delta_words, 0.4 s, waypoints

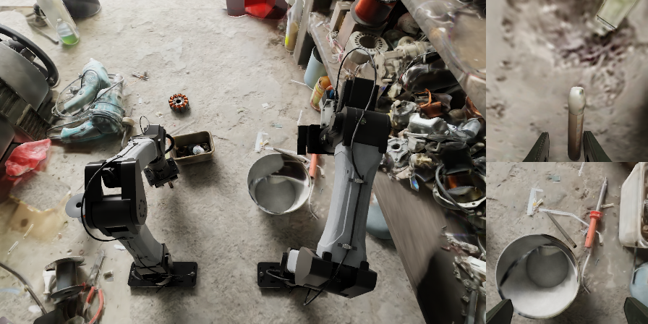R 204 554 371, -2 88 47, 100 2 -1, 92. L -253 840 394, -2 100 2, 87 0 49, 30. Camera 858, 1 87 49, 100 -2 0

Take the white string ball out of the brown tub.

R right 0 L right 12 up 84 away 16 tipnear 1 ccw 4 open 1
